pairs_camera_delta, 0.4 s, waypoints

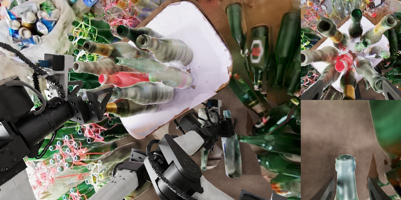R 312 84 892, 72 -29 63, 64 -9 -77, 55. L -137 -29 531, 52 -50 69, 85 20 -49, 94. Camera 694, -50 3 -86

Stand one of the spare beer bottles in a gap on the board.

R: position x=-3 y=-12 z=+9 rotation rx=+1.5 ry=-2.3 rz=-1.2 grip=-5
